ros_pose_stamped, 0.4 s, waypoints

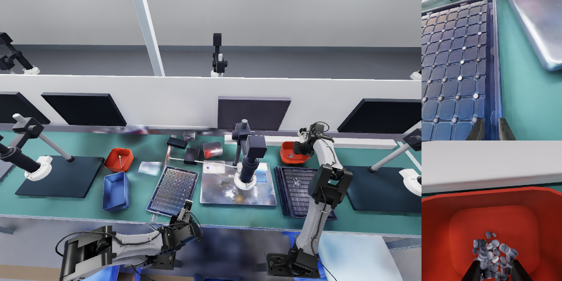R 544 -441 69, 40 1 -91, -7 -100 -4, 30. L 190 174 23, 80 -3 -59, -20 -95 -22, 15. Camera -44 27 890, 62 4 -78, 5 -100 -1
right_pose: {position: {x: 0.5439, y: -0.4408, z: 0.0688}, orientation: {x: -0.978, y: 0.038, z: -0.206, w: 0.012}}
right_gripper: {position: 0.0298}
left_pose: {position: {x: 0.1902, y: 0.1743, z: 0.0225}, orientation: {x: -0.882, y: 0.140, z: -0.447, w: 0.056}}
left_gripper: {position: 0.0150}

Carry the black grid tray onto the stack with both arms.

right_pose: {position: {x: 0.5503, y: -0.4443, z: 0.0399}, orientation: {x: -0.980, y: 0.046, z: -0.194, w: -0.005}}
right_gripper: {position: 0.0000}
left_pose: {position: {x: 0.1902, y: 0.1744, z: 0.0224}, orientation: {x: -0.882, y: 0.141, z: -0.447, w: 0.056}}
left_gripper: {position: 0.0000}
